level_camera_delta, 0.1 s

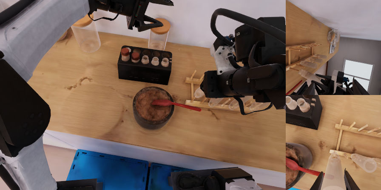R 206 380 233, -5 88 46, 100 1 9, 30. L 65 264 386, 94 31 11, 30 -95 10, 54. Camera 556, 3 89 46, 100 -4 0

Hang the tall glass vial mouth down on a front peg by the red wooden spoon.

R499510504496500500494 L500500500500500500501
